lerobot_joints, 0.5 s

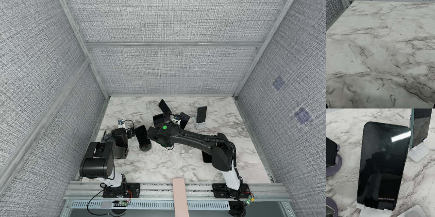R joints 64 120 106 -80 56 92, 299 -12 170, 72 -40 -56, -46 -89 4, 98. L joints 2 90 17 48 -13 -1, 367 350 66, 89 24 -40, 23 -97 -8, 98. Camera -127 67 876, 64 1 -77, 0 -100 -1
{"right_j1.pos": 64.0, "right_j2.pos": 119.8, "right_j3.pos": 106.1, "right_j4.pos": -79.9, "right_j5.pos": 55.7, "right_j6.pos": 92.1, "right_grip.pos": 99, "left_j1.pos": 1.7, "left_j2.pos": 89.7, "left_j3.pos": 17.5, "left_j4.pos": 48.1, "left_j5.pos": -12.6, "left_j6.pos": -0.5, "left_grip.pos": 100}

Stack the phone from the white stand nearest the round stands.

{"right_j1.pos": 52.6, "right_j2.pos": 126.5, "right_j3.pos": 119.9, "right_j4.pos": -82.8, "right_j5.pos": 46.3, "right_j6.pos": 88.8, "right_grip.pos": 100, "left_j1.pos": 1.7, "left_j2.pos": 89.7, "left_j3.pos": 17.5, "left_j4.pos": 48.1, "left_j5.pos": -12.6, "left_j6.pos": -0.5, "left_grip.pos": 100}
